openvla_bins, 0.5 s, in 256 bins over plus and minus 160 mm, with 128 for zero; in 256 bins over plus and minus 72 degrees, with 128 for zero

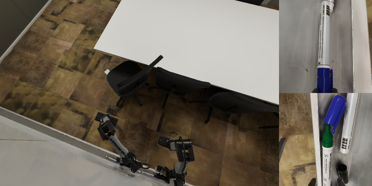R -89 565 1125, -10 56 82, -34 76 -56, 25. L 150 669 1095, -76 42 49, 22 -54 81, 17. Camera 1305, 0 -35 -94

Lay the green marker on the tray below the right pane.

128 136 140 128 128 128 65 128 134 139 128 128 128 0
